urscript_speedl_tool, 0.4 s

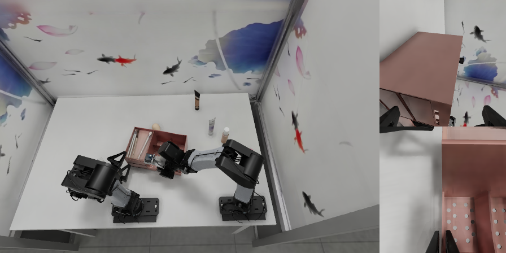R -162 950 351, -63 77 11, 17 0 98, 9. L -300 886 366, 45 23 86, 4 -97 24, 95. Camera 990, -2 85 52, 100 2 0

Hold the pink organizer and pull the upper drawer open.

speedl(in_tool([0.002, -0.001, 0.000, -0.01, 0.01, 0.01]), a=5) # right
rq_move(255) # right
speedl(in_tool([0.000, 0.000, 0.000, 0.00, 0.00, 0.00]), a=5) # left
rq_move(0) # left
